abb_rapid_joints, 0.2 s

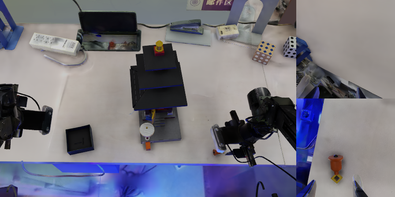R joints 2 98 62 -57 -24 -101, 275 -233 47, -7 40 -91, 98 18 0, 40. L joints 5 74 60 -37 -15 106, 343 381 168, 54 31 -78, -84 18 -51, 42. Camera 0 -2 862, 48 1 -88, -1 -100 -1
T_ROB_R: MoveAbsJ [1.9,98.2,61.8,-57.1,-23.6,-100.8], vmax, fine, tool0;
T_ROB_R: g_MoveTo 39.7;
T_ROB_L: MoveAbsJ [5.3,74.3,59.6,-37.4,-15.3,105.8], vmax, fine, tool0;
T_ROB_L: g_MoveTo 42.4;

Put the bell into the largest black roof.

T_ROB_R: MoveAbsJ [3.1,102.1,63.6,-57.9,-23.6,-101.2], vmax, fine, tool0;
T_ROB_R: g_MoveTo 40.0;
T_ROB_L: g_MoveTo 42.9;
